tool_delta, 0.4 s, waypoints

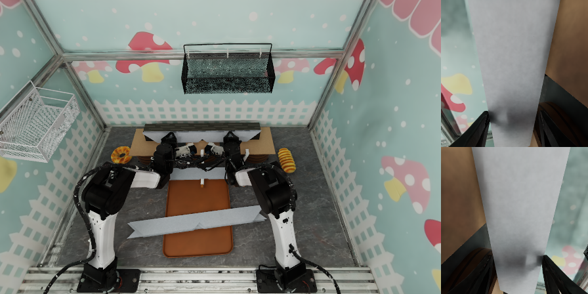R 48 774 675, -2 17 98, -1 -99 17, 59. L -220 775 669, -3 17 99, 1 99 -17, 59. Camera 894, 0 78 63, 100 0 0

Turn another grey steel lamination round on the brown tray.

R500501500499499499529 L500498500501500500528
